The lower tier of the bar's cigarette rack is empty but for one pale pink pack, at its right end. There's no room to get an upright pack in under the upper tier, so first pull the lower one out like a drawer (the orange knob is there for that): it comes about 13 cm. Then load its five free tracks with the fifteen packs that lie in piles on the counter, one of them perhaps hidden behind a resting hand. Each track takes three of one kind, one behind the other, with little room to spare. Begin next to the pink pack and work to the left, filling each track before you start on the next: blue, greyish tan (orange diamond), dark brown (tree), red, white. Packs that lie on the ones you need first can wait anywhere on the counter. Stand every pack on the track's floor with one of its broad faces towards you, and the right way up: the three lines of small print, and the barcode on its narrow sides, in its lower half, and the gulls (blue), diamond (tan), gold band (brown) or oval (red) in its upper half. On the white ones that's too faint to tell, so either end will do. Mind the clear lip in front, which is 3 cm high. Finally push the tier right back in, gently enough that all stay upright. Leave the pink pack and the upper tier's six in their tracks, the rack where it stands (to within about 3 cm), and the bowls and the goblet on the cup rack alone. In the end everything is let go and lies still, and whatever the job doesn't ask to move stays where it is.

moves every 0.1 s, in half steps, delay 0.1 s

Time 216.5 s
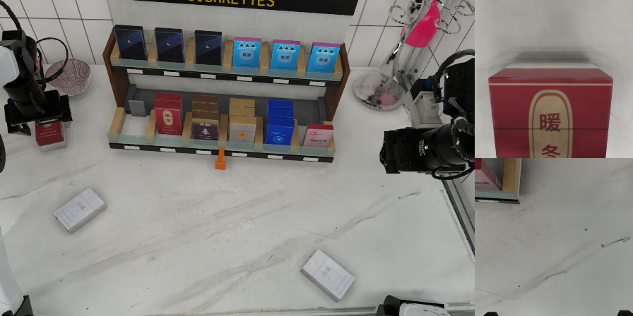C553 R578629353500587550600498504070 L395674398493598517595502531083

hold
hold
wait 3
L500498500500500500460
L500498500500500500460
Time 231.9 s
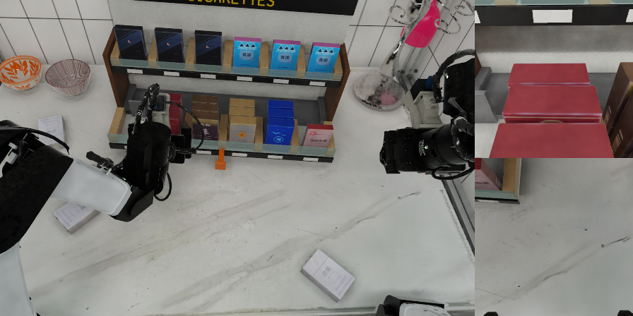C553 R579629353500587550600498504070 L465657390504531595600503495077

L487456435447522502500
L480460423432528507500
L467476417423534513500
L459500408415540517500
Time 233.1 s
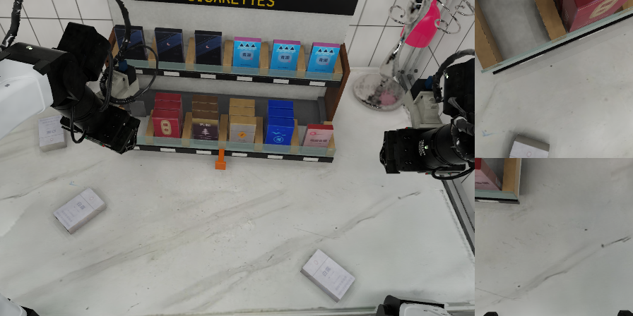C553 R579629353500587550600498504070 L443643369511594531590504456077

L418546422427540549500
L415552434433538551500
L423560442442534545500
L432564451449528538500
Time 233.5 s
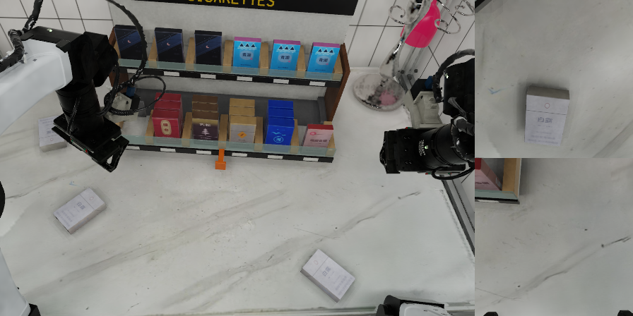C553 R579629353500587550600498504070 L432650362490599494578504438077

L450554456462520527500
L462546457468514519500
L474528460475508512500
L481514468482506509500
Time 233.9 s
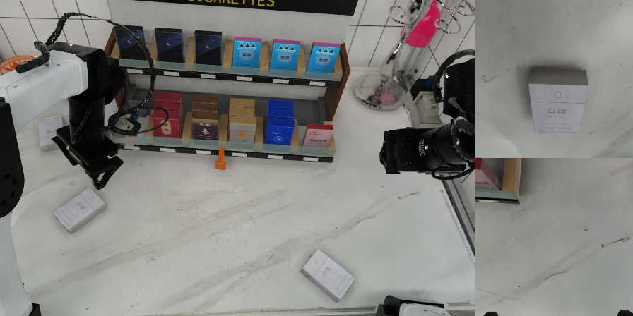C553 R579629353500587550600498504070 L427659360477595481572503431077

L485504473485504507500
L487502474487504505500
L487502474487504505500
L487502474487504505500
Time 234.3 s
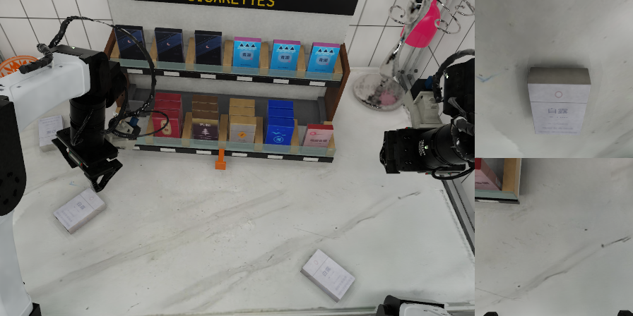C553 R579629353500587550600498504070 L426659359476595480571503430077

L488502475488502504500
L492500480489502502500
L495500487493500500500
L497500493
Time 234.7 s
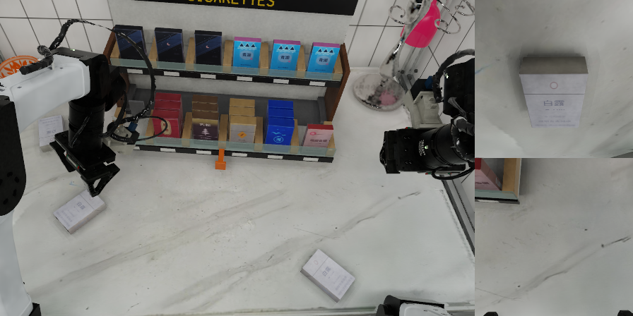C553 R579629353500587550600498504070 L425660357474594476570501429077

hold
hold
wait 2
L503506507503500499506
L504510515507498500506
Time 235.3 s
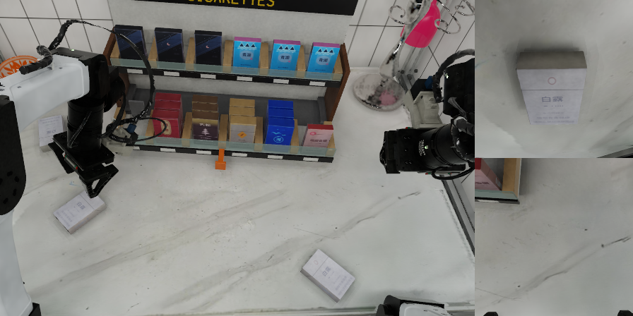C553 R579629353500587550600498504070 L425660356474593474570500429078

L505532521511498498500
L505550528514496497500
L504570522511496498500
L502580521508496498500
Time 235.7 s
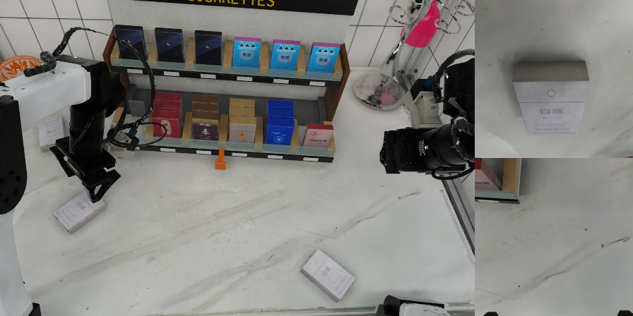C553 R579629353500587550600498504070 L425664356474593475570500429082

L503574514506496499500
L502564511506496499500
L503542514507496500500
L503526514508496498500
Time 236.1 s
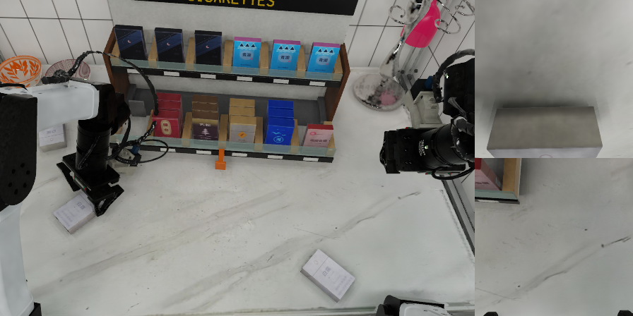C553 R579629353500587550600498504070 L424676354473592471571498429082

L504512515508496498500
L503506514508496498500
L504504512506496499500
L504504512506496499500
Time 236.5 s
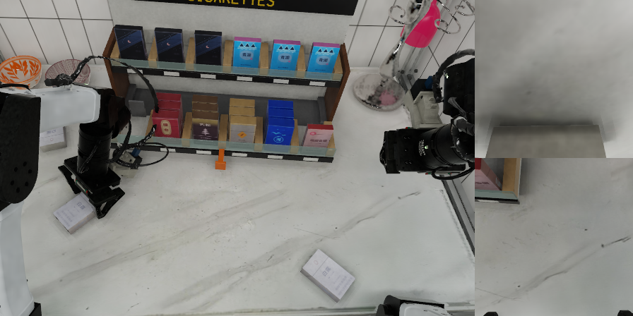C553 R579629353500587550600498504070 L424678355474592472571499429082

L502502511506496499500
L504502512506496499500
L503502509506496499500
L503500509
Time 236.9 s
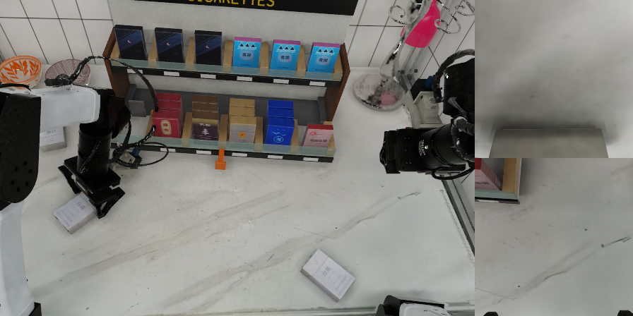C553 R579629353500587550600498504070 L424678355474592472571499430082

L503500507
L502498504
hold
hold
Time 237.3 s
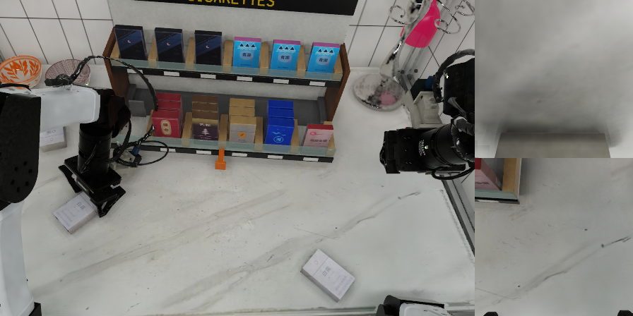C553 R579629353500587550600498504070 L424678356474593473572500431082

hold
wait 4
L501498503500502500460
L502498501500502500460
L500500500500502500476
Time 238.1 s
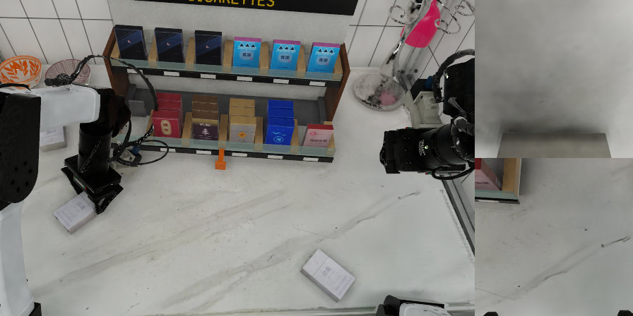C553 R579629353500587550600498504070 L424678356474593474572501431057

L499500497500502500493
L499500497500502500493
L501500498500500500493
L500496493497500501490
L501492488496500499490
